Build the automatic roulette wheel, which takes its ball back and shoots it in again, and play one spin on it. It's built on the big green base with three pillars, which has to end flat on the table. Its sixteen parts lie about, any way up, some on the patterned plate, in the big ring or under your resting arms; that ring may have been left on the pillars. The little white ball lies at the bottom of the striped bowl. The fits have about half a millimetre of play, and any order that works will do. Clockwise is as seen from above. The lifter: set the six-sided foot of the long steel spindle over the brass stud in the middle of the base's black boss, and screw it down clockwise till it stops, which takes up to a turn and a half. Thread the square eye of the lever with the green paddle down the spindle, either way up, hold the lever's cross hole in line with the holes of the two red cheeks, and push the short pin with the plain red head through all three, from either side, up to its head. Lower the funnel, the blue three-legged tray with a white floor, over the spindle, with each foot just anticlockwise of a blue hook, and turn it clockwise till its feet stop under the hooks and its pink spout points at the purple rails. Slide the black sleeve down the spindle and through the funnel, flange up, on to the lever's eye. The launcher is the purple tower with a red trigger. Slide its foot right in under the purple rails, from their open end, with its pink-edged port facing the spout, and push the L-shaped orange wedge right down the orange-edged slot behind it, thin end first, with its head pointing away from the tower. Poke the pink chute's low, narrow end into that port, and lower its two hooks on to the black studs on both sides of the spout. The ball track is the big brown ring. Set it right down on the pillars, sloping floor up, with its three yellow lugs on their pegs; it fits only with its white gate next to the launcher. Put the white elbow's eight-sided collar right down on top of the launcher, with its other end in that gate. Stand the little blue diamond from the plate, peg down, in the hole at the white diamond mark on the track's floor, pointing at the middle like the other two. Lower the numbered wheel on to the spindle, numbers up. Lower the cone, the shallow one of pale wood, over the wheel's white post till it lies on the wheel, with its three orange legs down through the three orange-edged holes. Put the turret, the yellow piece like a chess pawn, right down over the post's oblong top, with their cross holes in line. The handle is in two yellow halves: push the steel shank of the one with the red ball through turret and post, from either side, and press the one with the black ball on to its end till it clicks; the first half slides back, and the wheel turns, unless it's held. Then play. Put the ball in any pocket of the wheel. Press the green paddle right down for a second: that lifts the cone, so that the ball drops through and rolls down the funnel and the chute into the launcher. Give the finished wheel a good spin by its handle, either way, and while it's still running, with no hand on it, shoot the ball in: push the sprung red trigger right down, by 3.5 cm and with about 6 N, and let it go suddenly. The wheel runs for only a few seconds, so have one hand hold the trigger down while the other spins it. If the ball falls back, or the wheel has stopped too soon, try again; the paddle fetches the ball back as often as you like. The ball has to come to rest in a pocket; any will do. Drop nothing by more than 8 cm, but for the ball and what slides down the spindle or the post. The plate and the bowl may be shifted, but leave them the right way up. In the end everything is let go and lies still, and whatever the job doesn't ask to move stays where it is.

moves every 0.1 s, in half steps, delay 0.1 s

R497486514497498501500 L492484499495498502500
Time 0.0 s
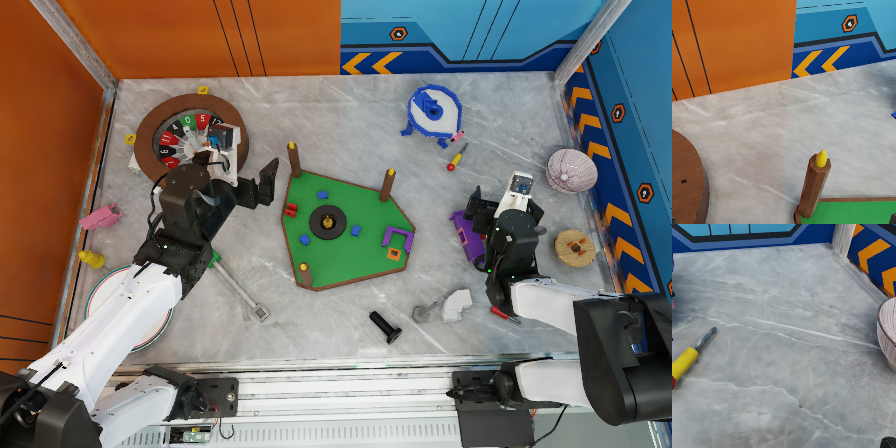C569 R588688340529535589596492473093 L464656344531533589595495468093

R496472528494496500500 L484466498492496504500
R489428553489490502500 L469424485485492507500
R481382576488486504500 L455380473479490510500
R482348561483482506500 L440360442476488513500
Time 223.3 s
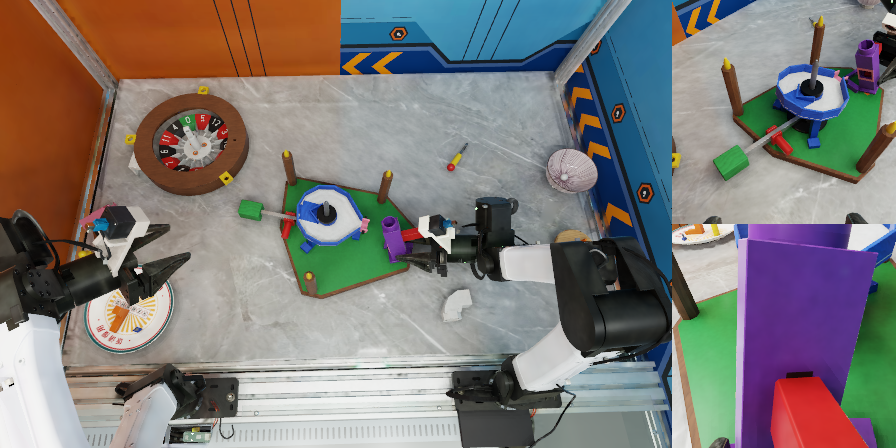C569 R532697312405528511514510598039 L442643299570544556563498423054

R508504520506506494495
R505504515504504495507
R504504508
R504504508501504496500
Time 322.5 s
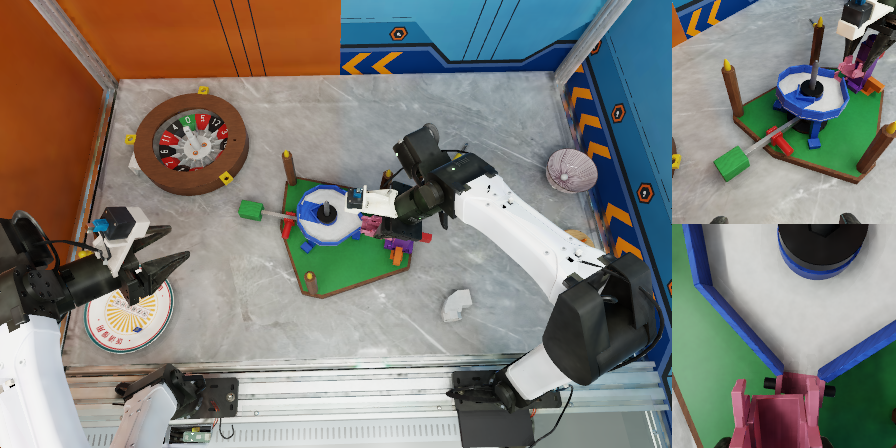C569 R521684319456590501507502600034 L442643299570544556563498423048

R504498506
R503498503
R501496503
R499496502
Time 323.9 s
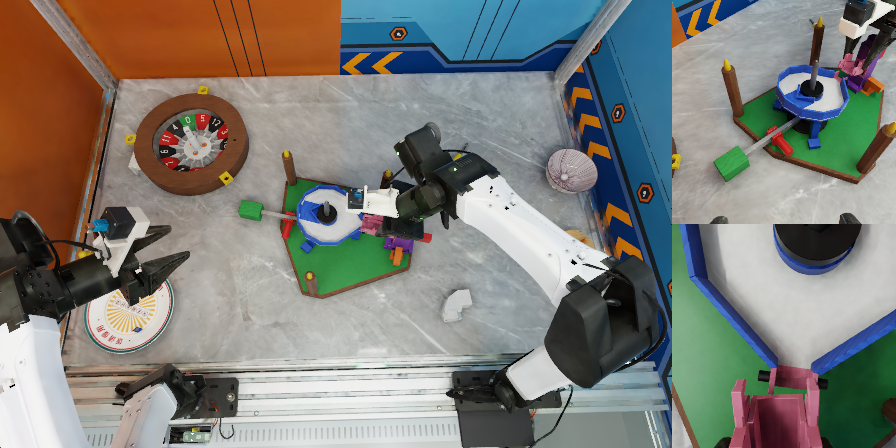C569 R521684320457590504506499600034 L442643299570544556563498423048

R505508498
R505508498
R505508498
R503508497
R504508495
R502508494
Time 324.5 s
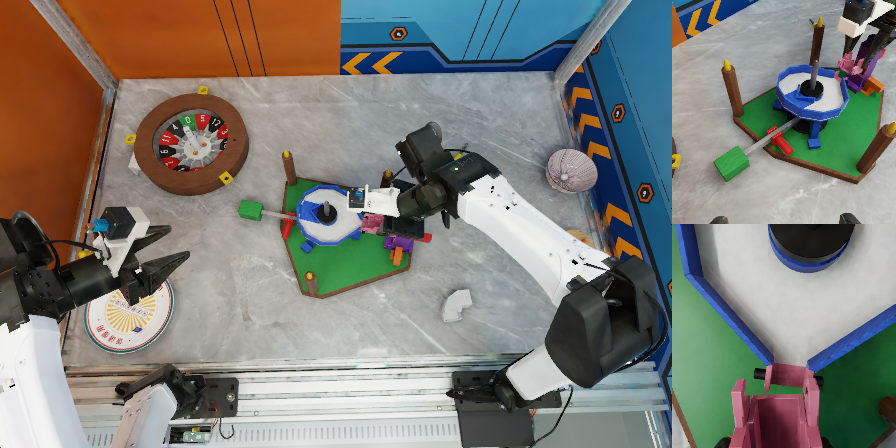C569 R522684320457590504506499600034 L442643299570544556563498423048

R502506494
R501504496
R501504496
R501504496
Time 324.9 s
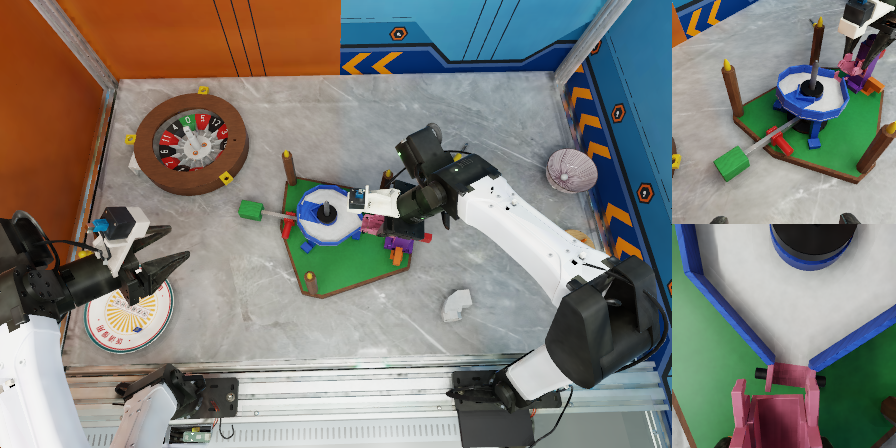C569 R522684320457590504506499600034 L442643299570544556563498423048

R501504496
R501504496
R501504496
R501504496
R501502496
hold
R499502496
R499502491
R499502491
R499502491
R501504492497506497500
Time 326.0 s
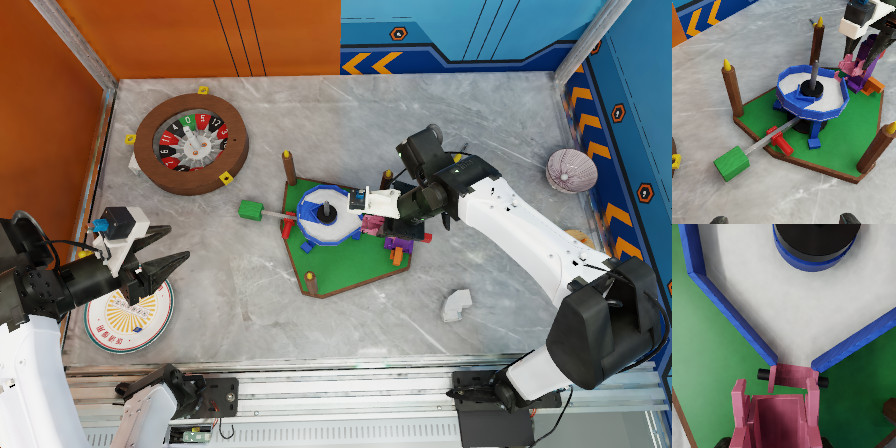C569 R522684320456590504506499600034 L442643299570544556563498423048

R502504494497510497500
R507506498498520495500
R508508501496526492500
R509508503498524489500
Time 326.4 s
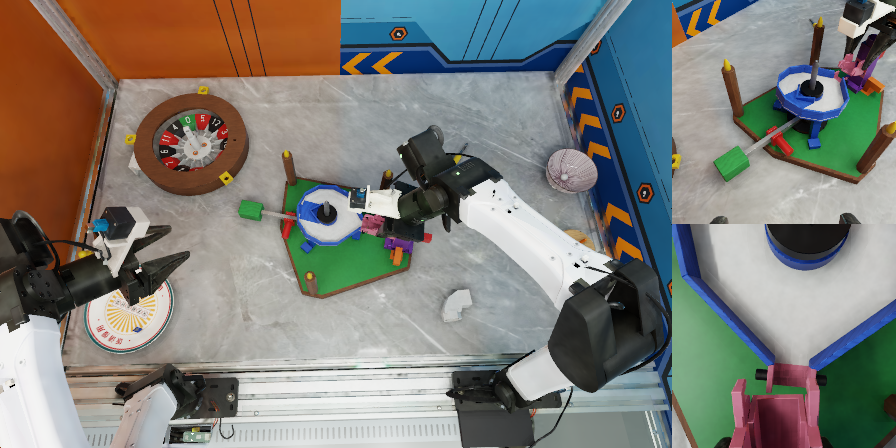C569 R522685319457590505511499599034 L442643299570544556563498423048

R503504510498518487500
R500502506500512489500
R501502504499508491500
R501500504498506493500
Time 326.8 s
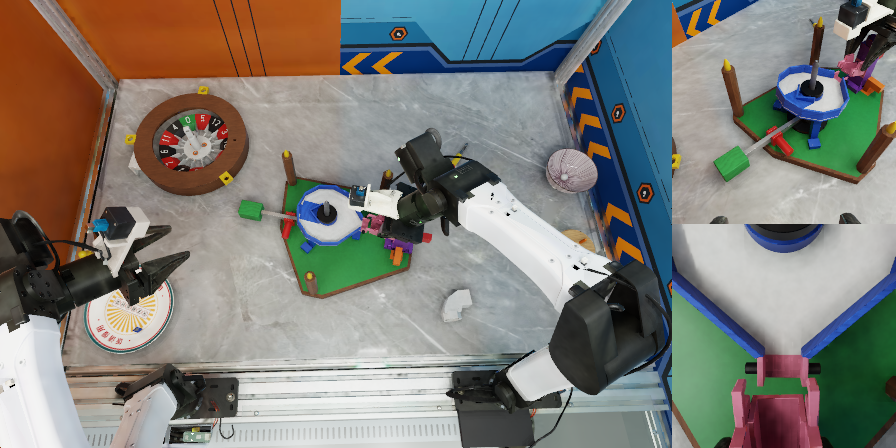C569 R523686320460591508519500598034 L442643299570544556563498423048

R501500504500504494500
R501500504500504494500
R501500504500502494500
hold
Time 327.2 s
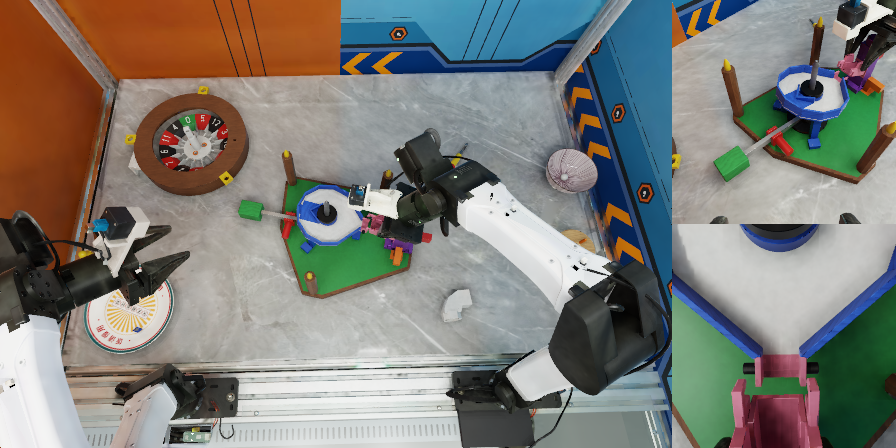C569 R523686320461592509520500598034 L442643299570544556563498423048

hold
R501502503
R501504503
R501504503
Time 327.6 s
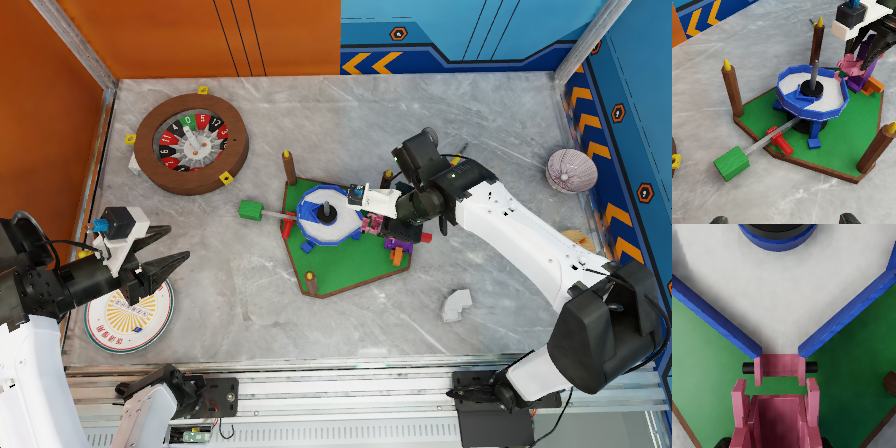C569 R523685320463592508521499598034 L442643299570544556563498423048

hold
hold
hold
hold
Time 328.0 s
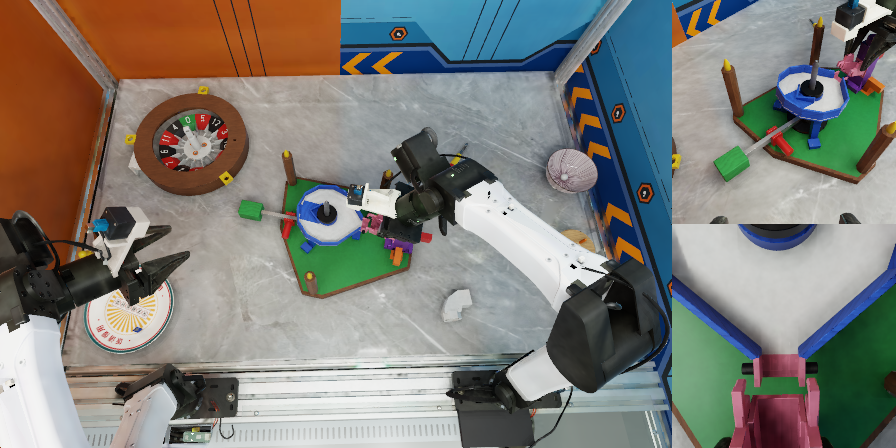C569 R523686320463593508521500598034 L442643299570544556563498423048

hold
R499504502499502491500
R499506504497502484500
R497508503496502477500
R497508501496502475500
R497508501496502477500
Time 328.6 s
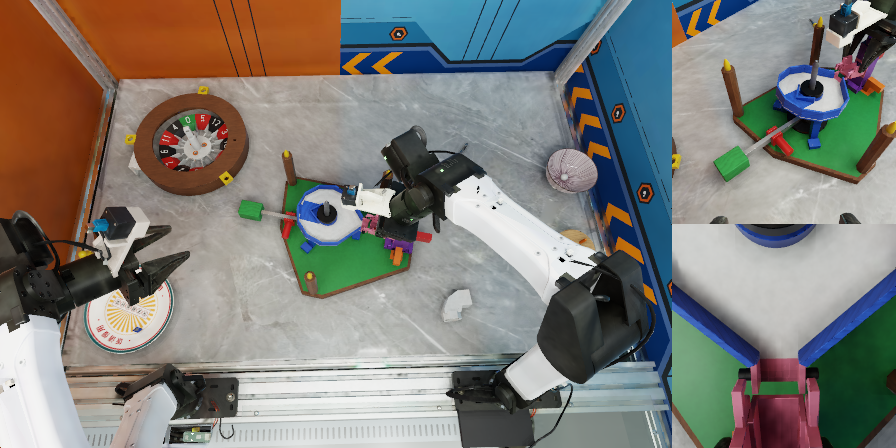C569 R522687320471595506521500598034 L442643299570544556563498423048

R499508502497502480500
R500508500497502480500
R500510500497502480500
R500510500497502484500
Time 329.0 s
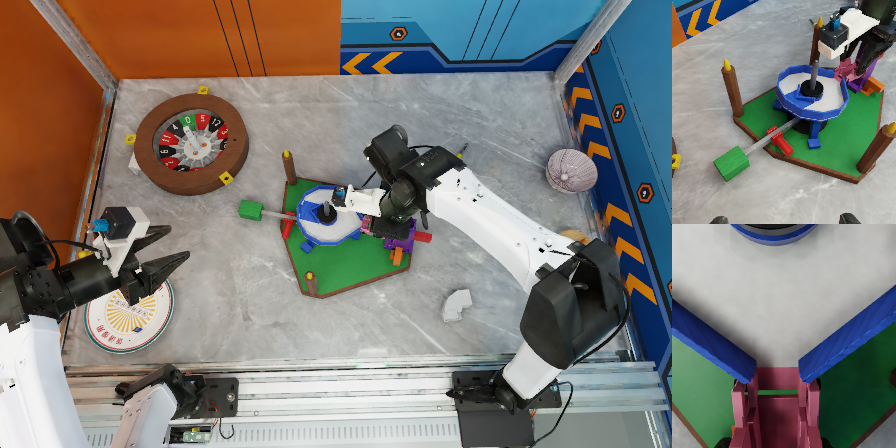C569 R522688320482598504520500598034 L442643299570544556563498423048

R502510501498502487500
R503508499499502491500
R503506499
R502506501
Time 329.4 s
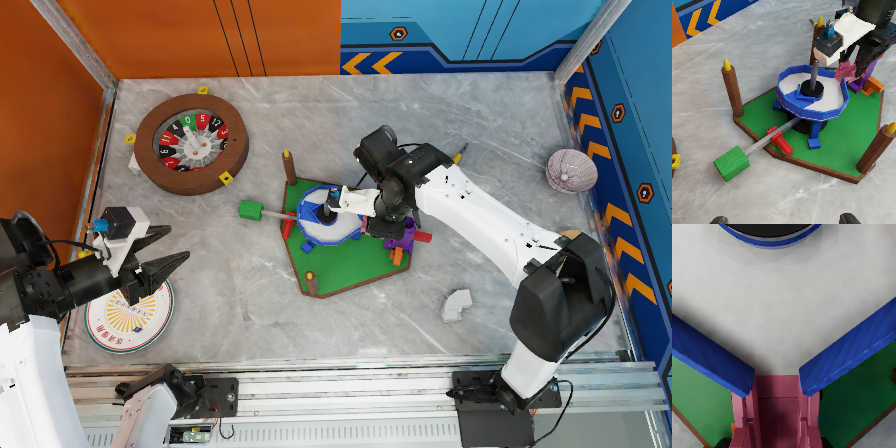C569 R521689321487599503521499598034 L442643299570544556563498423048

R500506500
R500504500
R500504500
R500504500
R500504500
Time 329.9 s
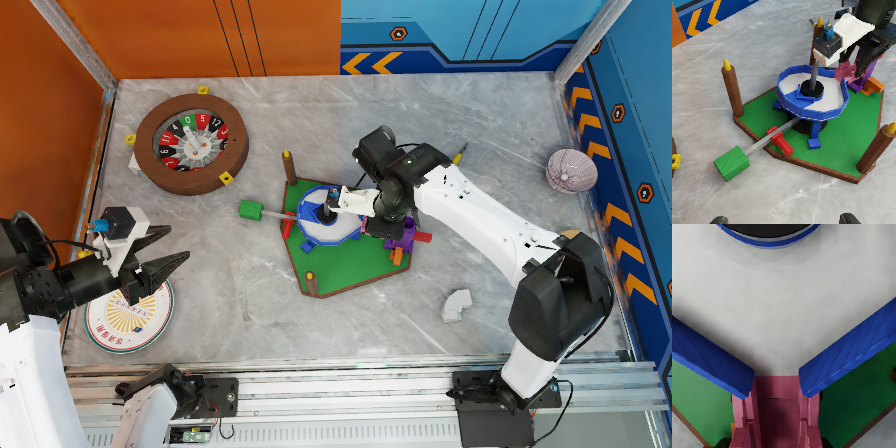C569 R521689321488599504521499598034 L442643299570544556563498423048

R500504500
R500504500
R500504500
R500504500
R500504500
hold
R502504501
R502502501500500500514
R502500501500500500512
R500498500501500503506
R496488499
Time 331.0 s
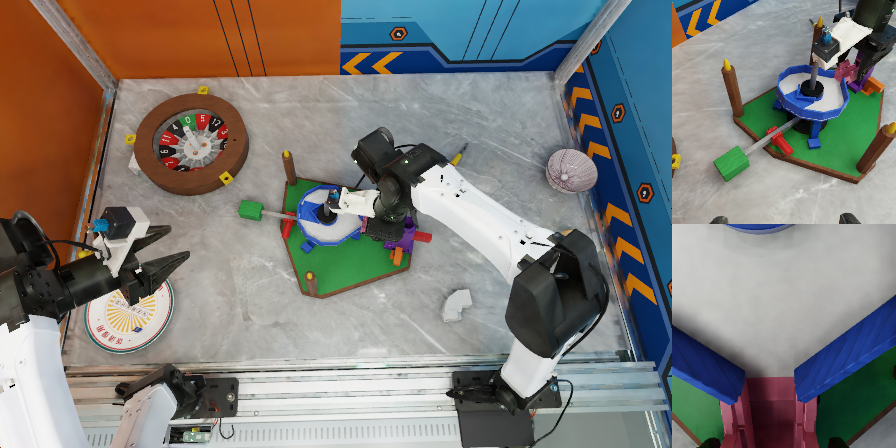C569 R522690321491600503521499598047 L442643299570544556563498423048

R494486498502500507500
R494486498502500507500
R494486498502500507500
R493486495502498507500
R493486495502498507500
R492486497502498507500
R494484498502500507500
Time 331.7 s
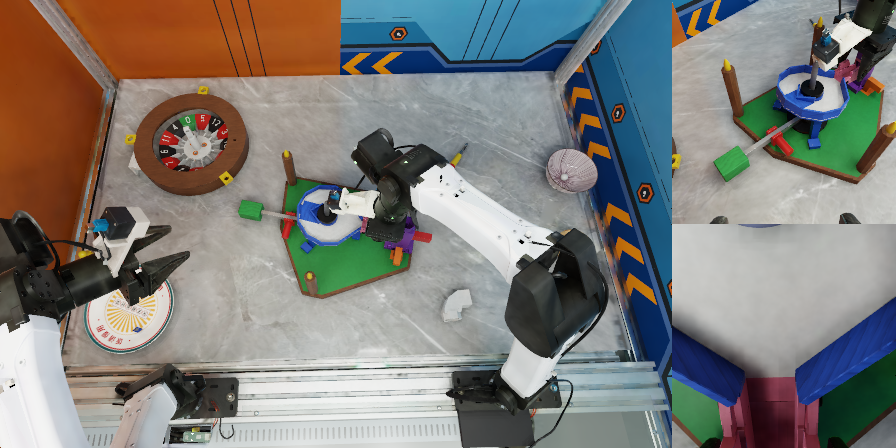C569 R522691321491600503521499598046 L442643299570544556563498423048

R496486501
R496492501
R498498499
hold
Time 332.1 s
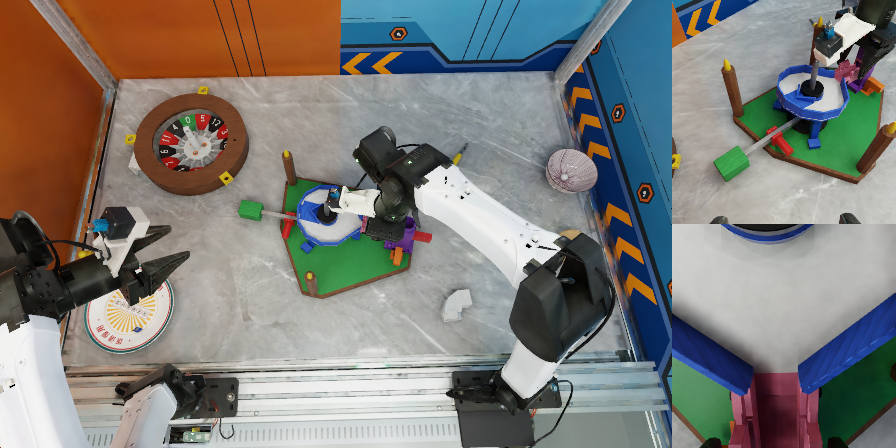C569 R522689321488599504521499598046 L442643299570544556563498423048

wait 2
R503492499 L493506512497502509500
R505482498 L487514523494506517500
R511452493500502506500 L467530550486512538518
R514424490502506513500 L446544572482516555518
R522388480504514529500 L432562588479522569509
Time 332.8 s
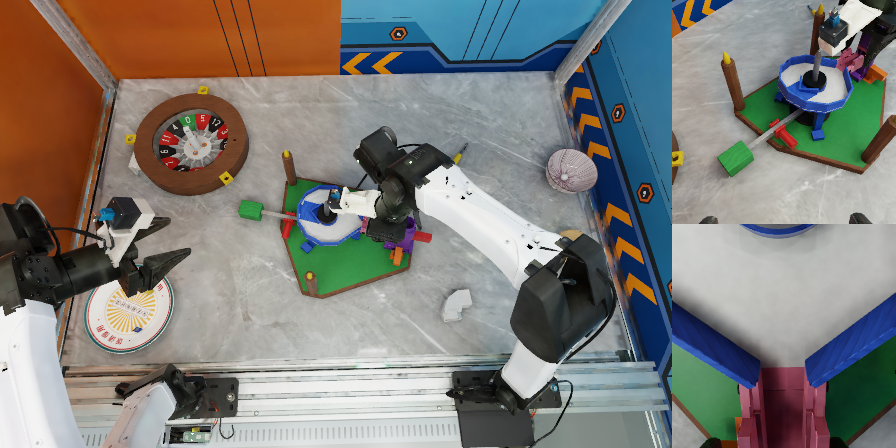C569 R522687319488599503522500598046 L441644303569552551560500420062

R531368473506520543500 L425576590478524579500
R538364459504524553500 L427580584478528584500
R545378442500524558500 L425580583480532584500
R554402439499522561500 L425584583480534584500
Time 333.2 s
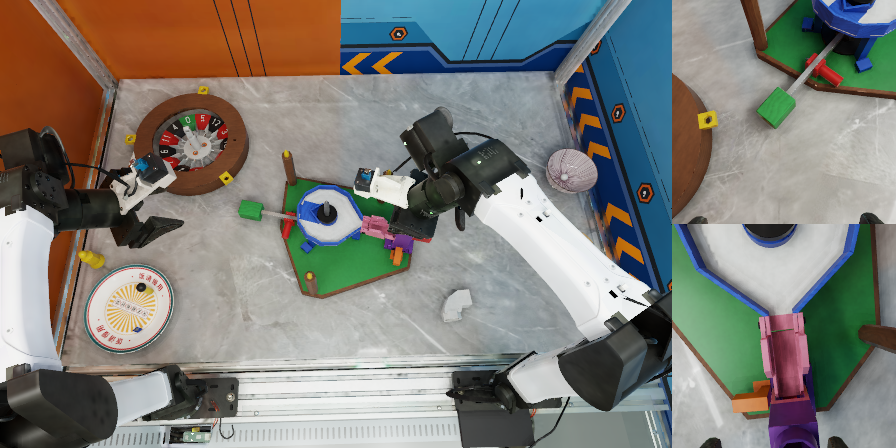C569 R528666316467594513532499595046 L432655320554577534546507412066

R560416441502520565500 L423588583478536584500
R570428449513518569500 L427588582478538584500
R571432456525514571500 L431586583480540584500
R564436458539510568500 L436584583479542586500
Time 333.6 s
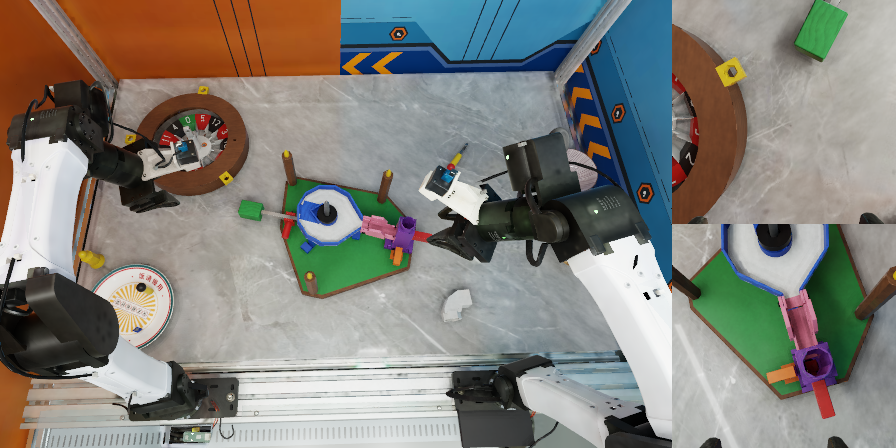C569 R543653306443578524547507588046 L425669335527595517524511403066

R556438459551506563500 L439582580479542586500
R531448467548500549500 L442578571482538579500
R513454475544494537500 L446574561485534571500
R495464492530488524500 L445564540489522553500
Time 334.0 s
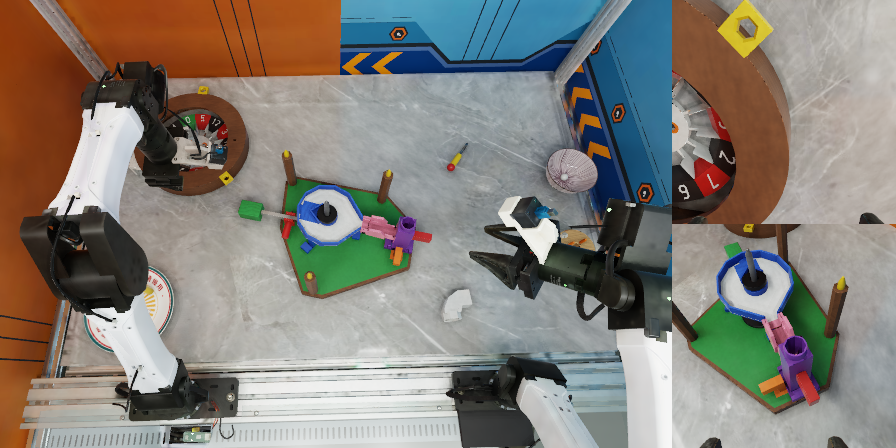C569 R556647299430553548558503582046 L422684349494600505498505400066

R491476501518488515500 L447554530496514539500
R493486508509490510500 L451536518501506526500
R495490507506494506500 L460530511501504520500
R499494508504496506500 L468524505499500515500
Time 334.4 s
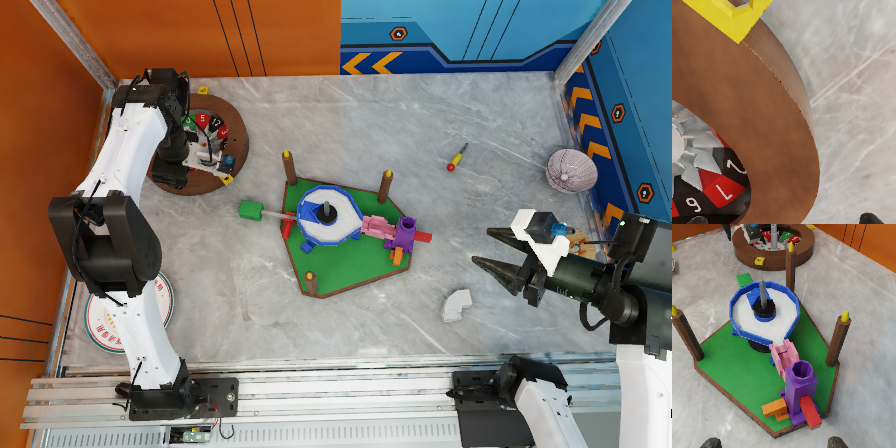C569 R555643297425544549554499584046 L419692353480598504489502401066

R499496508 L471518502498500512500
R499498508 L475514499497498509500
R500500506 L476514496495498509500
L476514496495498509500
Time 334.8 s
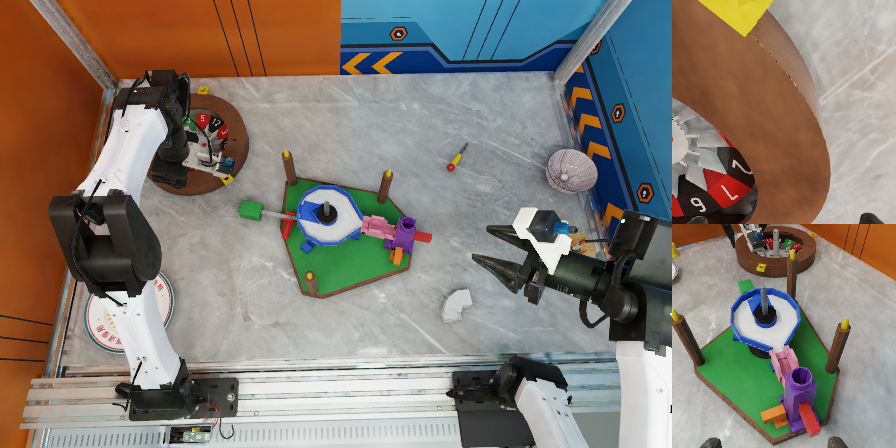C569 R555643298423541549553498585046 L418693354479598506488503401066

L478514496495498509500
L481512495495498507500
L488504498498500506500
L494498500
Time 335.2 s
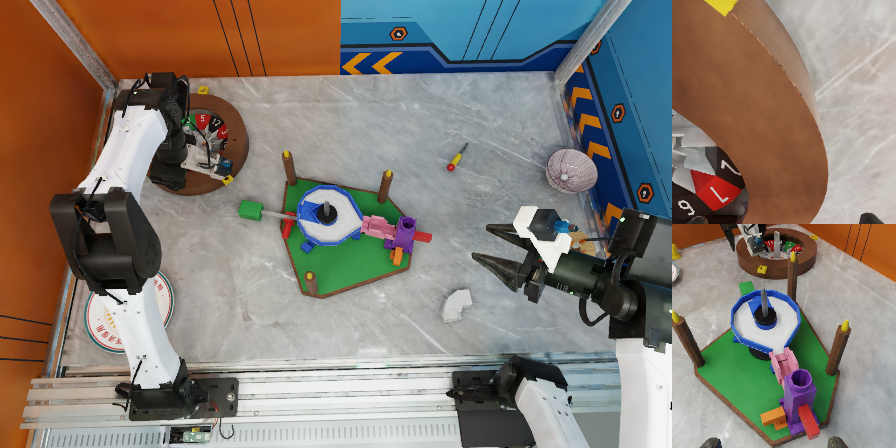C569 R555643298423541549553498585046 L416695354476597504489501401066

hold
hold
hold
hold
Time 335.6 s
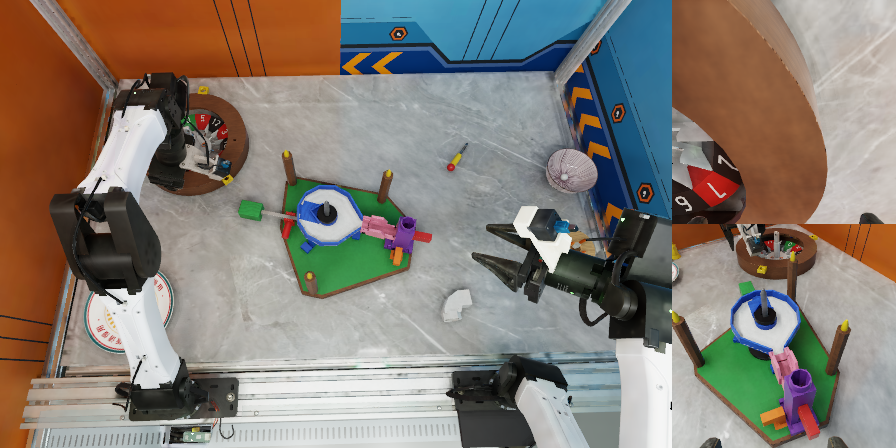C569 R555643298423541549553498585046 L415695354475597503489501401066

L500506500
L496512499
L496520499
L494522500
L493520502
L494518504
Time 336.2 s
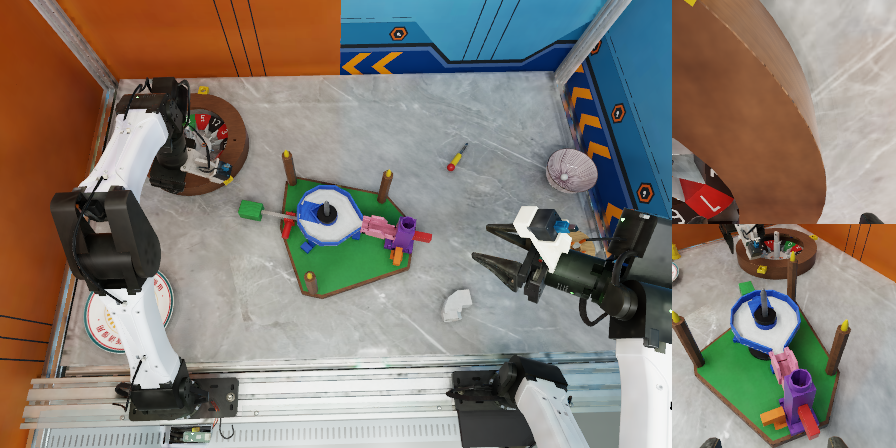C569 R555643298423541549553498585046 L414698353475597503488500401066

L495520502
L495520502
L496524501
L496518501
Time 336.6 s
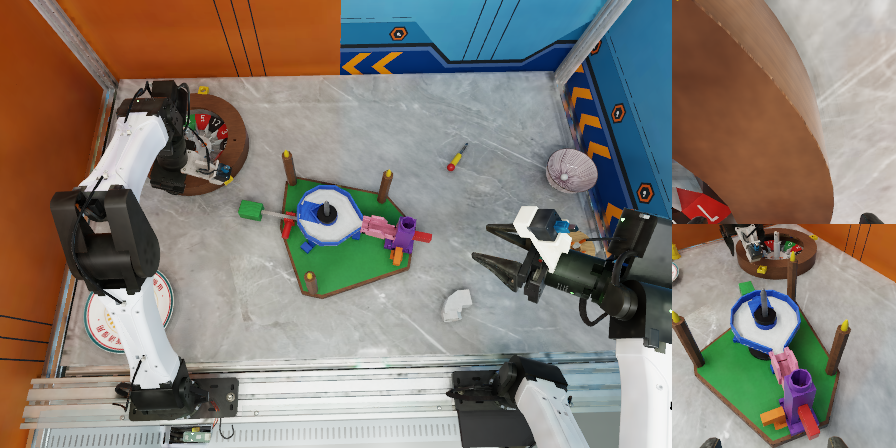C569 R555643298423541549553498585046 L414700353475597504488501401066

L497514501
L498510499
L498508499
L499508497
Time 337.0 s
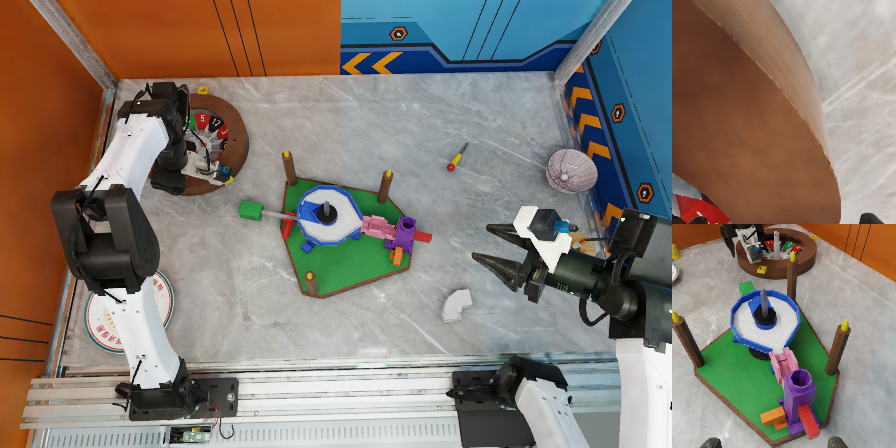C569 R555643298423541549553498585046 L413701354475597505488502401066

L499508497
L499506497
L501506498
hold
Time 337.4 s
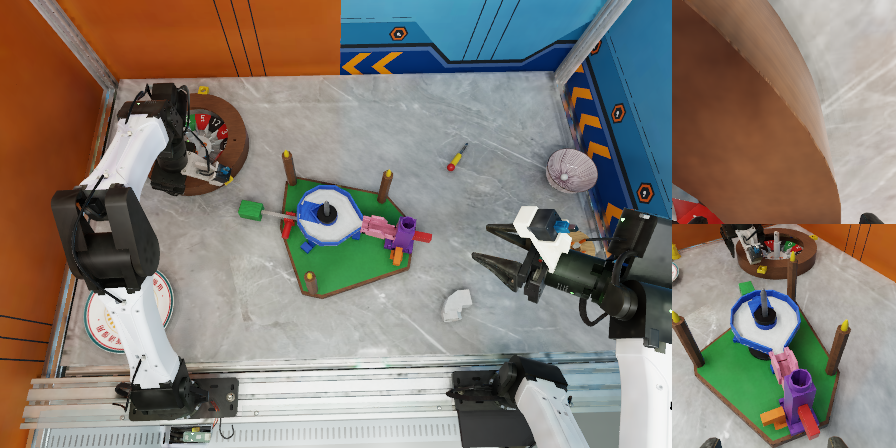C569 R555643298423541549553498585046 L413701354475597504489501401066

hold
hold
L500500500499500502460
L500500500499500502460
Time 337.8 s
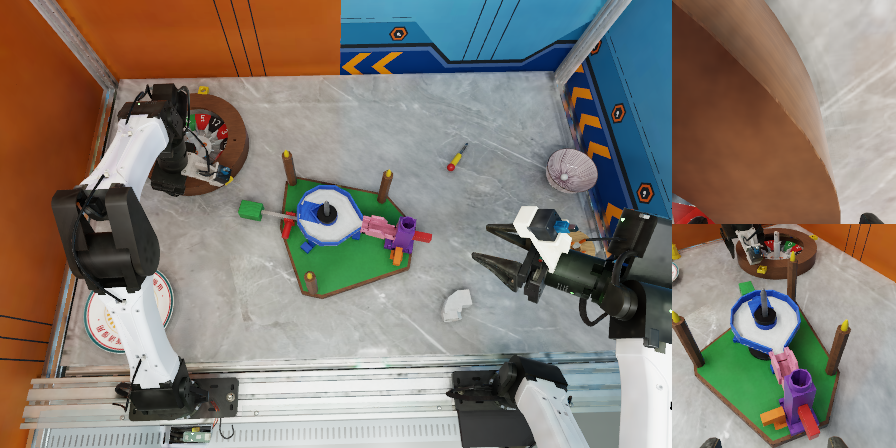C569 R555643298423541549553498585046 L413702354475597504489501401056

L500498500499500502460
L500498500500500500460
L502498501500500500460
L502498501500500500460
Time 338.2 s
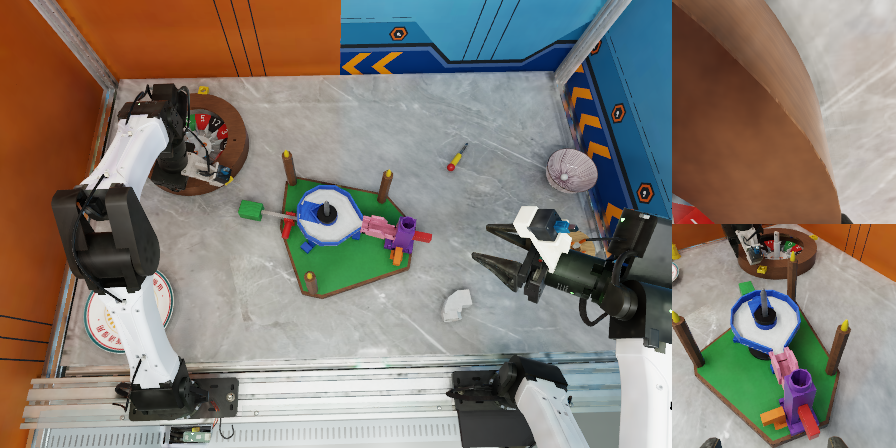C569 R555643298423541549553498585046 L413702354475597504489501401042

L500500500
L500500500
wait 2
R497482503499502504500 L501490498
R495462507497502508500 L501482498
R486416514496504518495 L505462498
R480370520495504526495 L511440500501500496490
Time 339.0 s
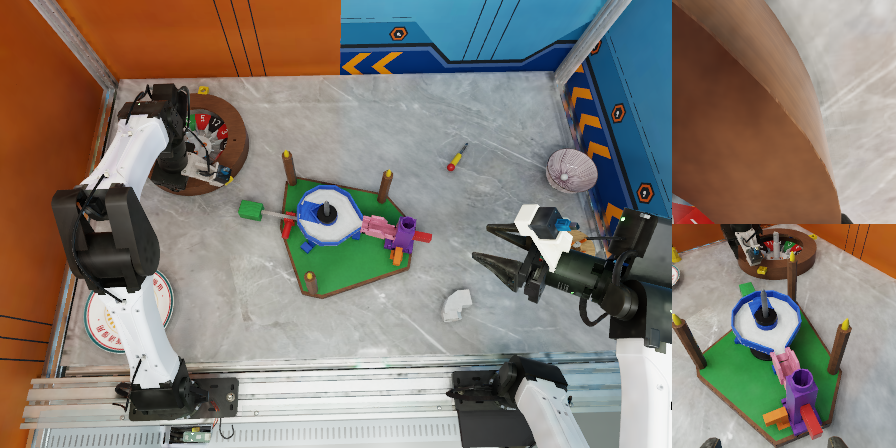C569 R555641298423541549554501584045 L413702353475597503489500401042

R470336517492502533500 L526420503510498491490
R462322510489500541500 L541410511520494486490
R458322498484496545500 L561400514531490479490
R455324488481494546500 L573380520541488475490
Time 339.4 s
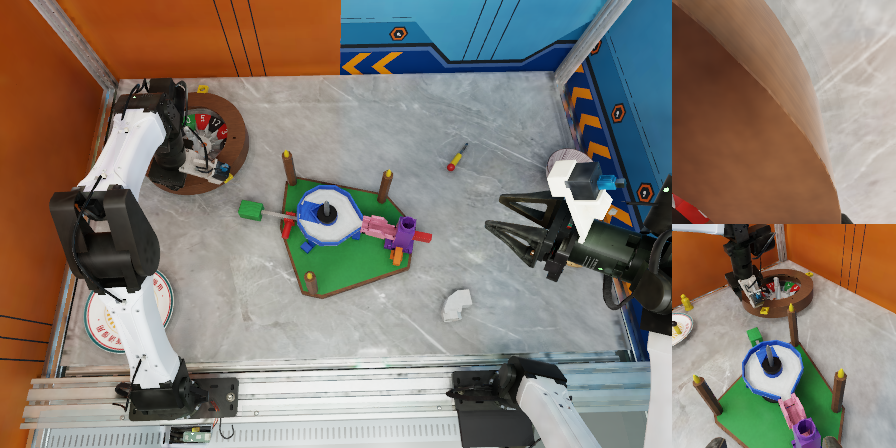C569 R552619302420532550556512582041 L415698352477597501490499401042

R453324477478490547500 L585364523550486469490
R453324466477486547500 L587364517550486467490
R455330454475484544500 L585376512547486464490
R455330443474480542500 L585382512546486461490
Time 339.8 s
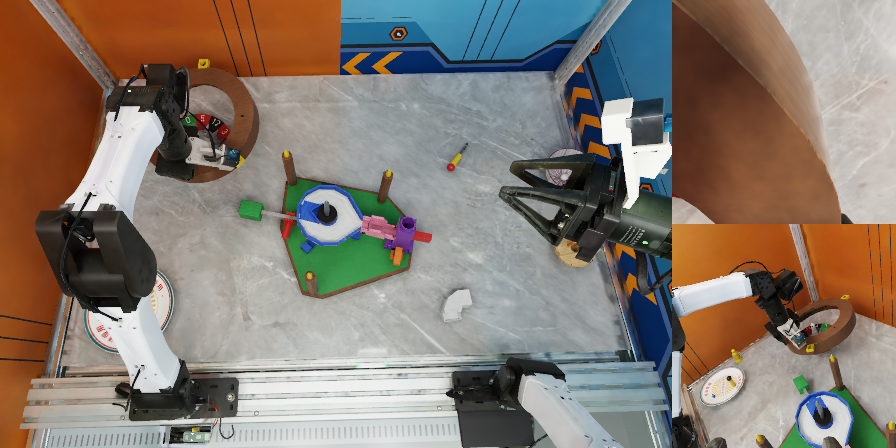C569 R546594300413519545549532581041 L426684352489598515495514401042

R453354442476480536500 L588384511545488459490
R451376448478480532500 L591380512545490459490
R449420471483486524500 L595378513545492457490
R450446492490494516500 L599378515546492455490
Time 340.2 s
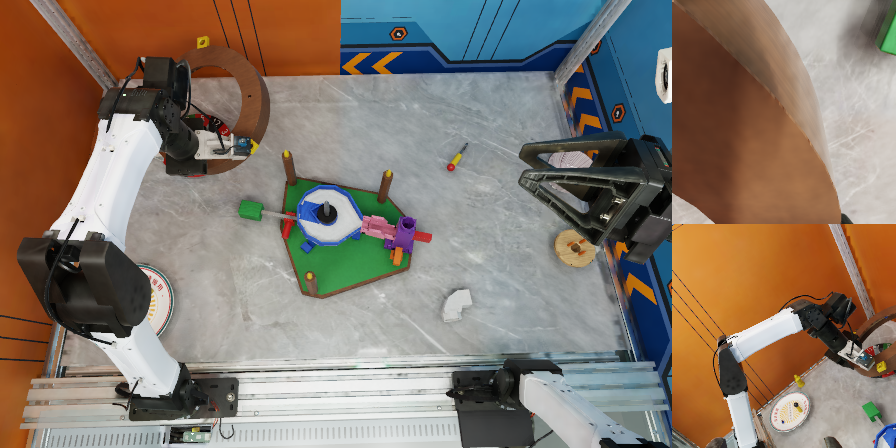C569 R538573291406508534533550580041 L437673351503596526504526404042

R462464510499502508500 L603380514543494452490
R474470518504508506500 L605380517543496452490
R488472521509512503500 L607378516541498451490
R495472513511510504500 L608378512540500449490
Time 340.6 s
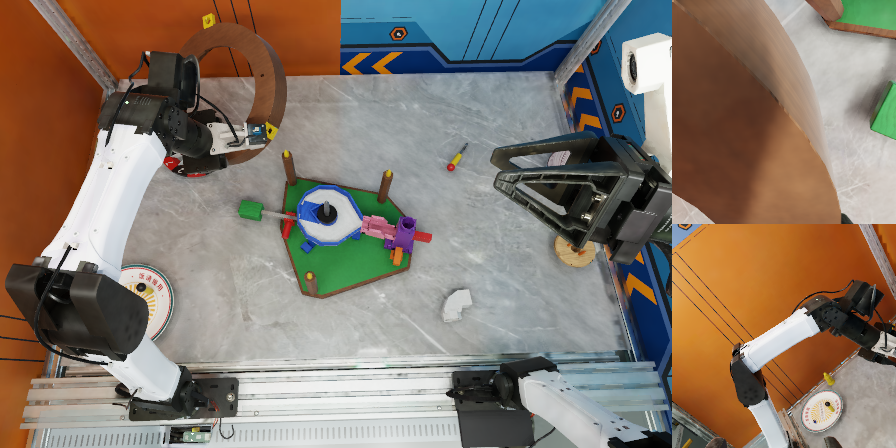C569 R531571290404507529527557577041 L451663350518591537512535407042

R501470509514508503500 L608372507538502448490
R503468499516506504500 L607368503538502448490
R501468496518504504500 L605364498537504445490
R501468496518504504500 L605360492537506445490
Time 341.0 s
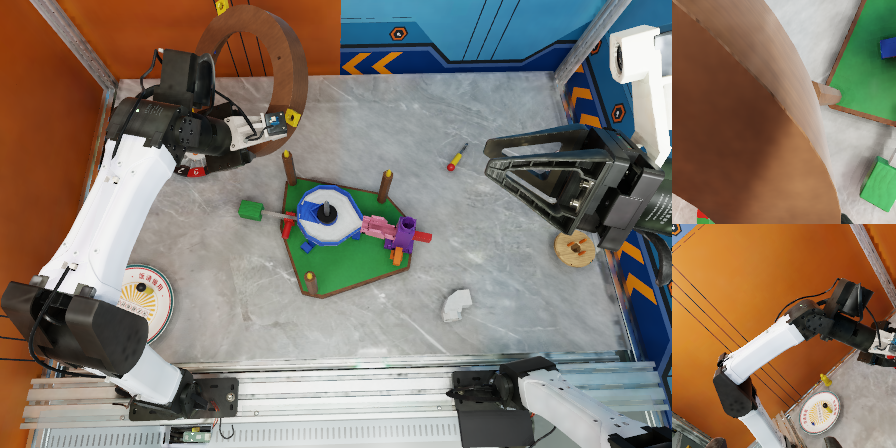C569 R531572293405508531529559576041 L465655349534584543520538410042

R499472496516502504500 L602356484535508445490
R500478494512502502500 L599352479533510444490
R500486494508500501500 L598350472531514443490
R501494496 L596348465531516443490
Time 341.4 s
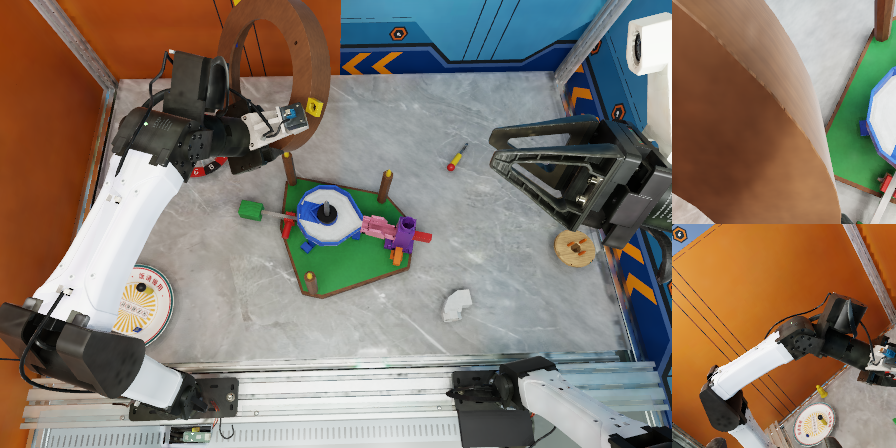C569 R531568293406505532530554579041 L478645345550574546526537411042

L592348457529516444490
L589346449529518444490
R499504502 L583344443527520444490
R499504502 L578342439527522444490
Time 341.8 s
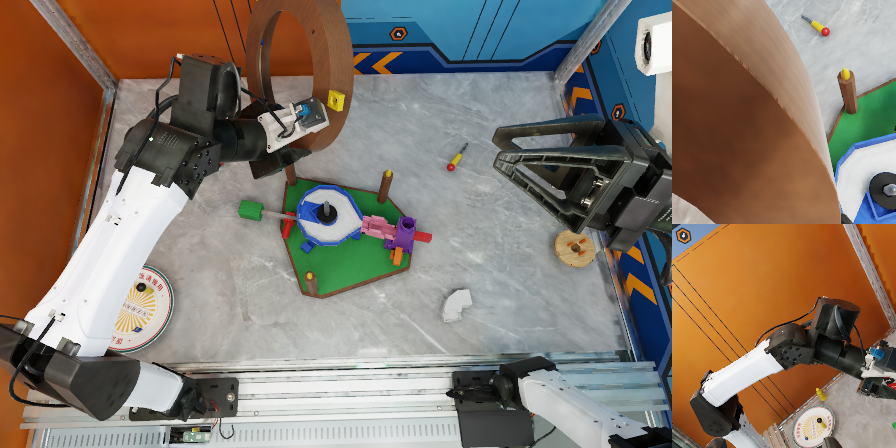C569 R531567292406504533530553580041 L491635338565562543528533410042

R499504502 L575342434524524445490
L574342427524526445490
L569344421522530444490
R499504502 L566346418522532444490
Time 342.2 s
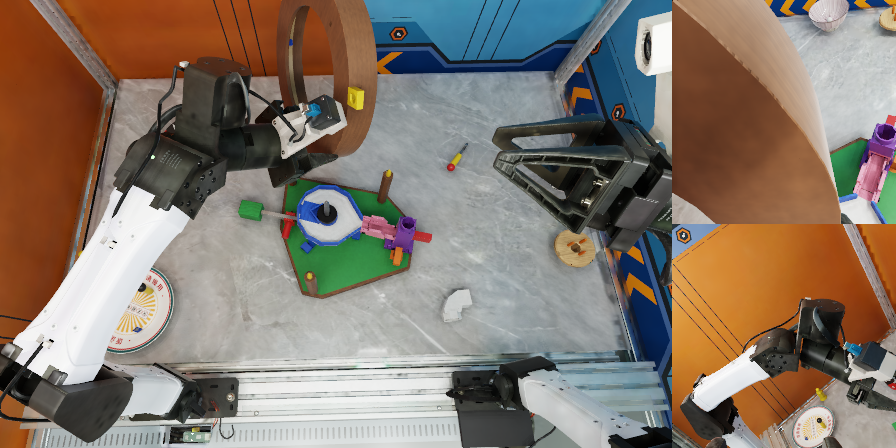C569 R531567292406504533530553580041 L501625330578550537527526407042

R499504502 L563346414521534444490
L560348411521536444490
L558352406521540444490
L553354402521542444490
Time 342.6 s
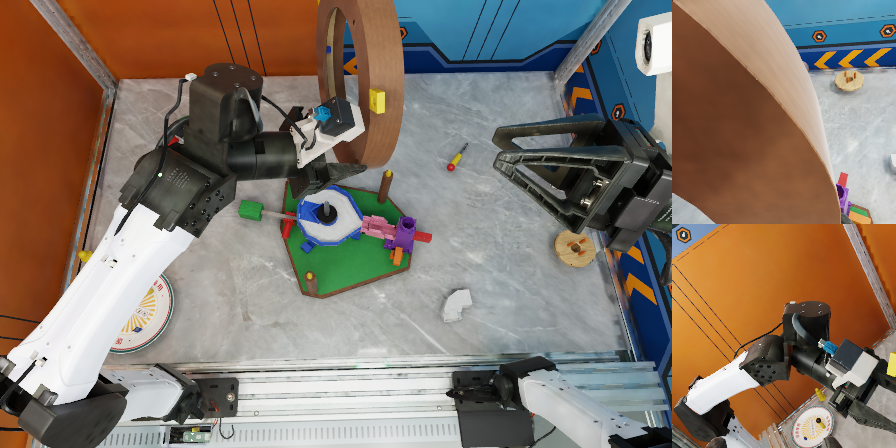C569 R531567292406504533530552580041 L511616320590536525520517404042

L546354398520544446490
L538354390520546446490
L528358387521548448490
L519362383520548450490
